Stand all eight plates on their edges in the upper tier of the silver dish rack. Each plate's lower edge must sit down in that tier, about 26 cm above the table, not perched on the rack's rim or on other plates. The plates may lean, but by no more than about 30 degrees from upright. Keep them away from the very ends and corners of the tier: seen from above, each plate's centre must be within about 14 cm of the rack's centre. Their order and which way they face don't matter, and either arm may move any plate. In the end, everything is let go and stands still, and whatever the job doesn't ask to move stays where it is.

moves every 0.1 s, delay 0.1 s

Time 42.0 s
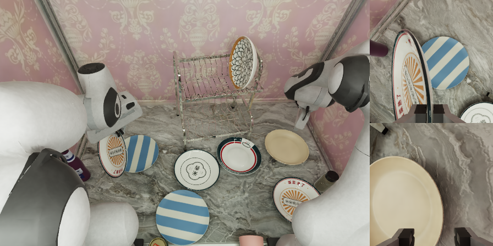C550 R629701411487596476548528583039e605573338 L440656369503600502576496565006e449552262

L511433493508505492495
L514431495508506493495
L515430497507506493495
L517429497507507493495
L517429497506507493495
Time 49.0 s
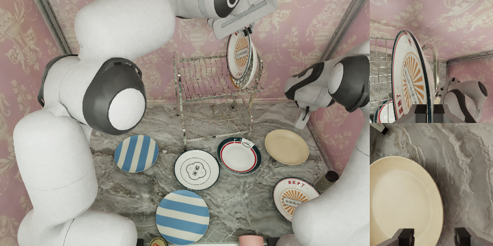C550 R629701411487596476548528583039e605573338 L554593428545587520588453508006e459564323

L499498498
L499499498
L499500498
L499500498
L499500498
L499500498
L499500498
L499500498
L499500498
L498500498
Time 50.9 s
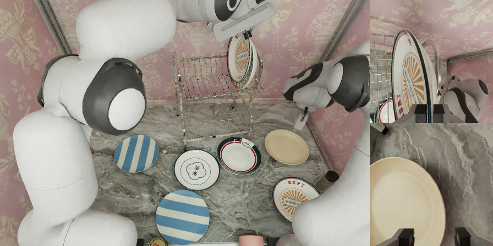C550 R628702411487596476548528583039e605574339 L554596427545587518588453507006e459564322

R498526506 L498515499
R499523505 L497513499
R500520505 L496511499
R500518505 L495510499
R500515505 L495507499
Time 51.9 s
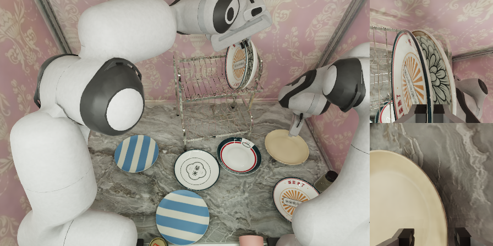C550 R626710410488596475547527584040e605577342 L553605427545588518588453506006e458563322

R500514504 L496504499
R500512505 L497501499
R500511505 L498500499
R501510505 L498500499
R501510505 L498500499
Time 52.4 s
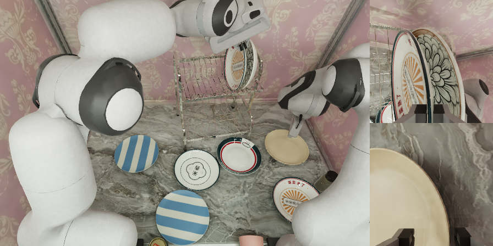C550 R626712409488596475547527584040e606578342 L552606426545588518588453506006e458563321

R501509505 L498500499
R500507504 L498500499
R500504505
R500501505
R500499505
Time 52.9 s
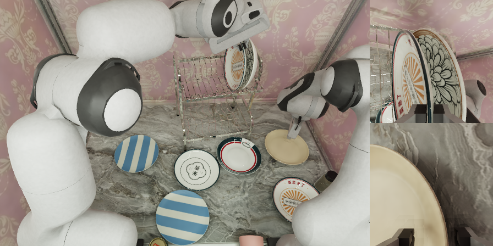C550 R626714410488596477549526583040e606579344 L552606426545587519588453506006e457562321

R500498503
hold
hold
hold
hold
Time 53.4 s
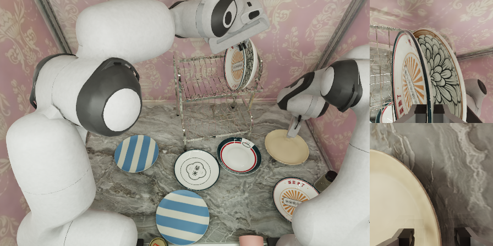C550 R626714411487597478549526583040e606580344 L551606426545587519588453506006e457562321

hold
R500500498500499501460 L500500500500500500515
R500500498500499501460 L500500500500500500515
R500492498500500501476 L497493499500500500514
R499485497500500500493 L495488497
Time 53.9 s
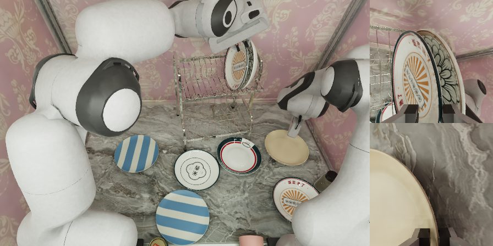C550 R626714411487596477548526584008e606579343 L551605426545587519588453506022e457562320

R499470496501500500493 L488477490499501501500
R498456494501500499493 L482467483498503502500
R497448491503500498493 L480468472498506504500
R496446487505500496494 L480474463498508506500
R495449481506500495495 L481482458497509507500
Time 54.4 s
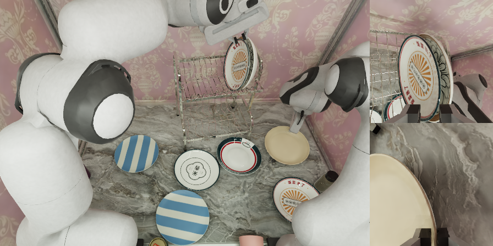C550 R626706412485597478547526584005e606576340 L546595421544588517589455503018e455558314

R495462479504500495495 L486493467497507505500
R494465477505500494495 L489506467498508506507
R493466477507500492495 L490516465498510507507
R492464477510500490495 L490523459497511508500
R493469478508500490495 L492519467498508506500
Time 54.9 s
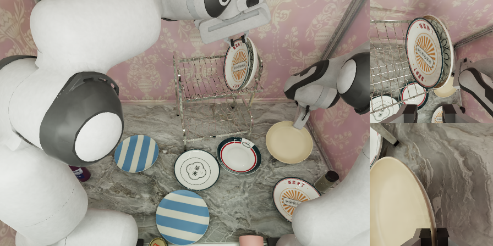C550 R624693409487598485548519586005e604567330 L542592407538592511592463492025e453554303

R492469477508500490495 L493521468499508506500
R493469476509500490495 L493524467499509507500
R493469476511501489495 L494529464499511508500
R495474478509501491495 L496524471499508506500
R493474477510501491495 L497525471499508506506
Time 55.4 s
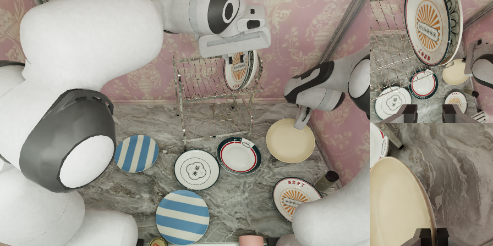C550 R622685406494600496549506587005e601560320 L540600395530595505594471481025e453552295

R493473478510500491495 L498527470500509506506
R493472477512501490495 L499531467500510506500
R493476479510501492495 L501525474501508505500
R492475479510501492495 L501527474502508505500
R492474479510500492495 L501528474503509505500
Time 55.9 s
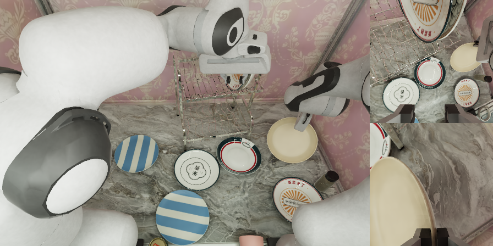C550 R621678402502600507549493587005e599555310 L539611383522597500593479470030e453551289

R491472479511500492495 L500533472503511506500
R491476481510500494495 L501526478503508505500
R490474480510501494495 L499527478504509505506
R489471479511501494495 L498529479505510506506
R488468479512501493495 L497533476505511507500
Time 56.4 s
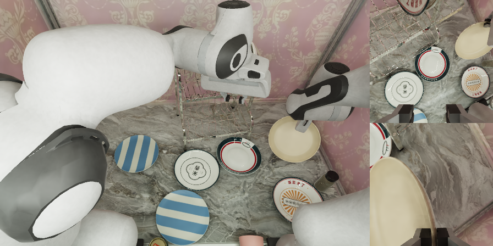C550 R620671399509598516548482586005e598552300 L538622374516599498590484460033e453551284

R489474481510501495495 L498526482505509506500
R488470479510501495495 L498527481505509506500
R486467479511502495495 L497528481506510507500
R484463479511502494495 L496533479506512507500
R482458478511503495495 L496537477506513507505
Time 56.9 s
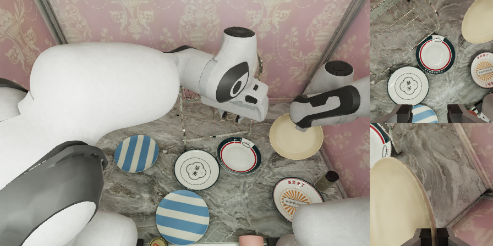C550 R617662396515596525548471583005e596550288 L536634365508600499586492449035e454551281

R481456476511504495495 L495538477507513507505
R482457475509505495495 L495536478507513507500
R482456474508506495495 L495536479507513507500
R481455474507507495495 L495536479507513506500
R483458475507507495495 L496532482507512505500
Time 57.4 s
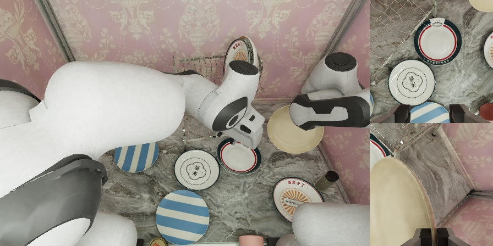C550 R611647393519592533551462577005e592550272 L533650356499600503578502437039e454551279

R482457476507507495495 L496532482506512505505
R482457476507508496495 L497533483506512505505
R482460477506507496495 L499531484506512504500
R480459478506508497495 L501532484506512504500
R478457480507508498495 L503534484505511503500
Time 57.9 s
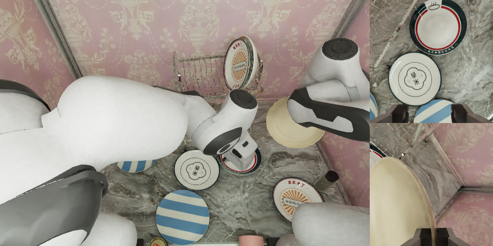C550 R605632388526590536555456571005e588554257 L528663350492599510568512428043e455551279

R478457482507508498495 L505534485504509503500
R477455483506509499495 L506535485503508502500
R476454483506509499495 L507535486503507501500
R476455484506509499495 L508535487502507500500
R476454486506509499495 L509534489502506500506
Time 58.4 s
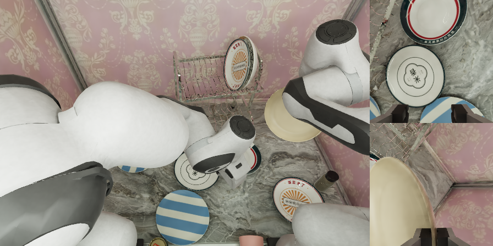C550 R598617384532587538559451563005e586558247 L524674344487598517557522421043e456551282

R476454486506510499495 L509534490501505499506
R477454487506510500495 L509534491501505499500
R477453489506510500495 L510533493500504498500
R477453491506510499495 L510532494499503498500
R477453492507510499495 L510532496499502498500
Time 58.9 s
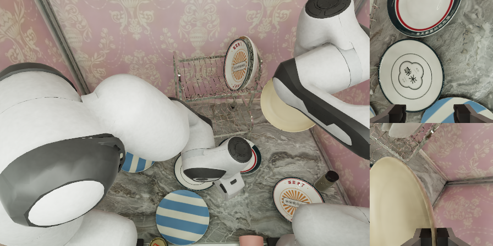C550 R590601381538584538564447555005e583560243 L522685341484596523549528417048e458552291

R484466494506508499495 L511524498498501497500
R485466496505509499495 L513523501498500496500
R486464498505510499495 L514522503498499496500
R484458501505511499495 L514523505499499496500
R487466503505509499495 L516519504498499497500
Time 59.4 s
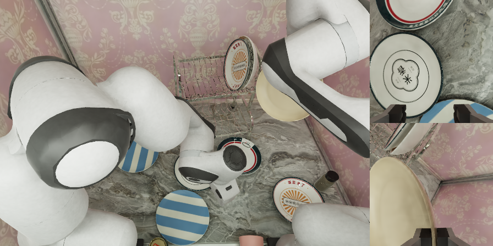C550 R582587380543582538567443548005e581560243 L520692341484596524547528416048e459554301

R485466508504509499495 L517519503498499497500
R484466513504510499495 L518518503498499497500
R482461516504511499495 L517519503499499497500
R486468515504510499495 L517517502499499497500
R485467518504511498495 L517514501499499497500
